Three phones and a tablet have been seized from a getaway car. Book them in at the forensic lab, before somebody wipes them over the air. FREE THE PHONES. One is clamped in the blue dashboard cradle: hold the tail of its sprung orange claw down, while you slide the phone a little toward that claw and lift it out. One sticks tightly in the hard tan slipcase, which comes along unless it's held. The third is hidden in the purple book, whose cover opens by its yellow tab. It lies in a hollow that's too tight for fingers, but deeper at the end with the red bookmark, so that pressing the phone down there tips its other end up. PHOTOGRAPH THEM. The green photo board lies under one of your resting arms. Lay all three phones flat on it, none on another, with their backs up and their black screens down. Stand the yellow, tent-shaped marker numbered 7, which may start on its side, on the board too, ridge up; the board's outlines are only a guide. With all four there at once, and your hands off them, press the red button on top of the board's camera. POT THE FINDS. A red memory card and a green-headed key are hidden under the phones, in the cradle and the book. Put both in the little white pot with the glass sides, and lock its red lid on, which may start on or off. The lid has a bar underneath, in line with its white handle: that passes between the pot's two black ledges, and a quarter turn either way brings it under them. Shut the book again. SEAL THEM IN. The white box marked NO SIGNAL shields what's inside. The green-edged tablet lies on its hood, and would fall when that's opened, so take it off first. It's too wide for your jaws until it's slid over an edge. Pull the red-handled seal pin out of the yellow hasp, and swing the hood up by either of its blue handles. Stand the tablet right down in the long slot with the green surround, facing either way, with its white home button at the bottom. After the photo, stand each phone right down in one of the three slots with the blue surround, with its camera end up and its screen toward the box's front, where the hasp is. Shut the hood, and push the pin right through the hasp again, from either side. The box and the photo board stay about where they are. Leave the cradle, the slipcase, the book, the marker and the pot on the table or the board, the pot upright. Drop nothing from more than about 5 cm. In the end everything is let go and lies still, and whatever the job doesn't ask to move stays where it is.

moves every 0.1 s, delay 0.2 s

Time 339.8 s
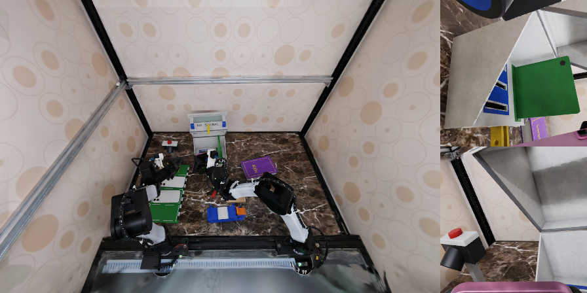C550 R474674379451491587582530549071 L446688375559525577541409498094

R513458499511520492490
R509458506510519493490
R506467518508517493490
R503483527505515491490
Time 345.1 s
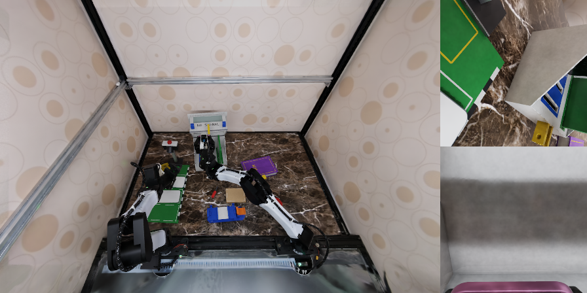C550 R476678416489489599599501512071 L442698365532559574546422542091

R501502499 L482504479480479511500
R501503499 L482503479481478511500
R501505499 L482502478481478511500
R501507500 L483502476481479511500
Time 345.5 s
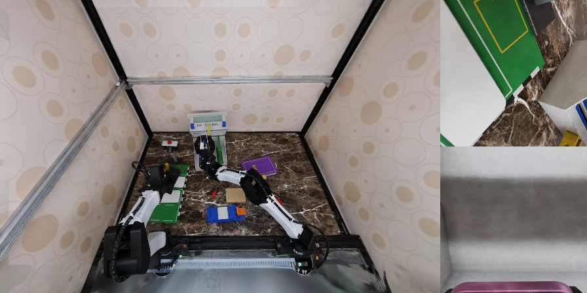C550 R476679416489489599599501512071 L440701359515574565544436563090

R501511500 L482502475480479511500
R501515500 L483503475480479511500
R501520500 L484505474479479511500
R500524500 L484506472479479511500
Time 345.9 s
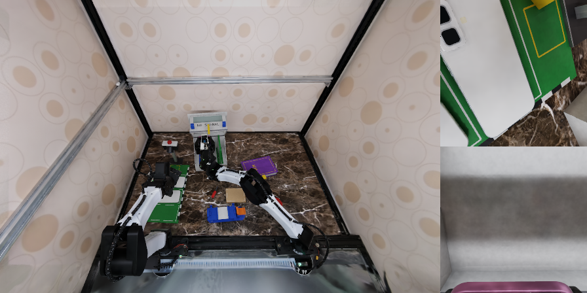C550 R476679415489488599599502512071 L438702355499584554537451579090

R499529500 L484504471479479511500
R499533501 L484503471479480511500
R499536501497500497500 L484502470478480511500
R499537501496500496500 L485502470478481512500
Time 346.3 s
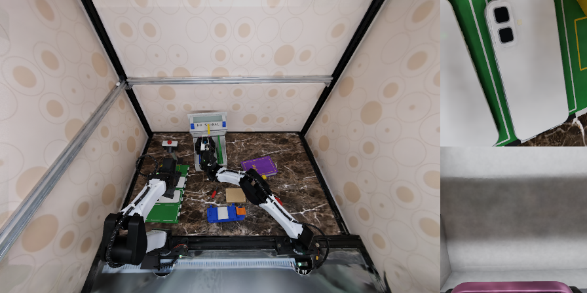C550 R477680415489485598599505512071 L436704350485592536525468591090

R499530501497500497500 L487499474483486510500
R499525501497500497500 L487499474484487510500
R498521501497500498500 L487497475484487510500
R498519501497500498500 L489497478485489510500
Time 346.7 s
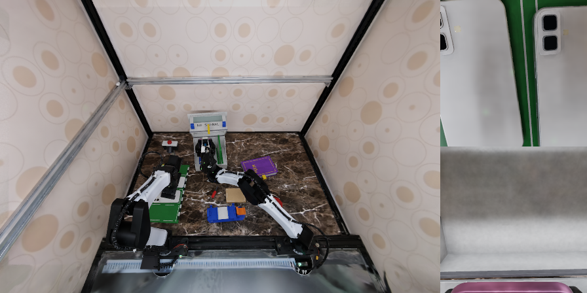C550 R477685415489487599599503511071 L435706346476595518512484598090

R499519501498500498500 L490497481486491509500
R499519501497500498500 L491497482487492508500
R499519501497500497500 L491496486490494507500
R499518501497500497500 L492495488492496507500
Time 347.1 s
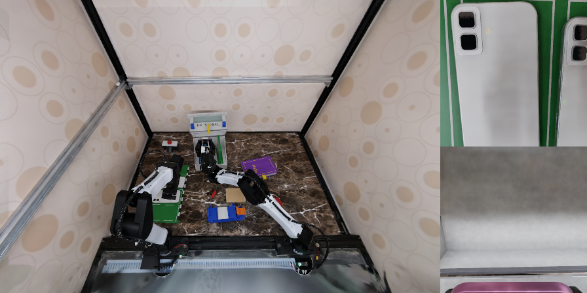C550 R477685415489487599599503511071 L434708343472596507503494600090

R498517502497500497500 L493493488493498506500
R498513502498500498500 L493492489494499506500
R497506502 L493493489493500506500
R496505502 L493493488493500506500
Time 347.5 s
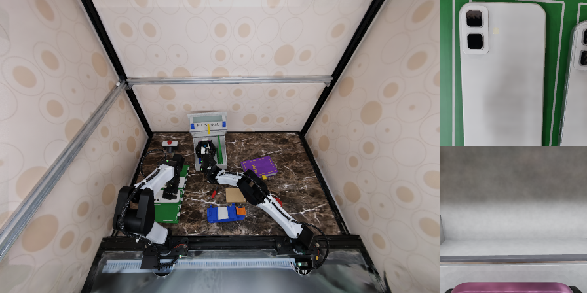C550 R477688415489488599599502511071 L434708343471596504499496600090

R496504502 L493493488493500506500
R497504502 L492493488493500506500
R497504502 L493494488494500505500
R497504501 L494497488494500504500
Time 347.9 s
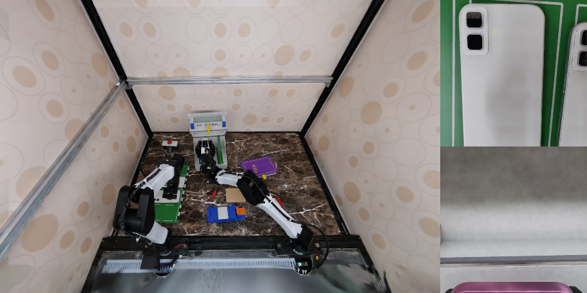C550 R477688416490488599599502511071 L434708343470595503499496600090

R497504501 L496498489495500503500
R497504501 L498499493497500501500
R497504501 L500500496
R498504501 L500500499
